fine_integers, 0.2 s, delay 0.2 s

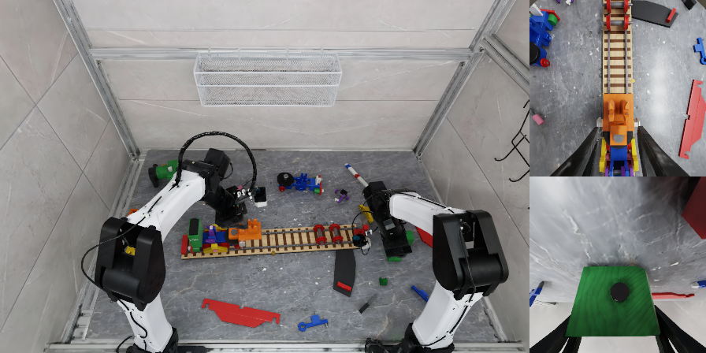R 308 -351 54, 0 -50 -86, 100 0 0, 76. L 334 118 153, 3 -50 -86, -100 -6 0, 46. Camera -120 65 888, 64 -1 -77, 0 -100 1
30830,-35125,5411,19246,19202,-5157,7587,33422,11832,15251,19862,-18734,5338,4626

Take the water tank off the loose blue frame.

30315,-34935,4934,19235,19352,-5149,6460,33412,11819,15244,19875,-18728,5331,4624
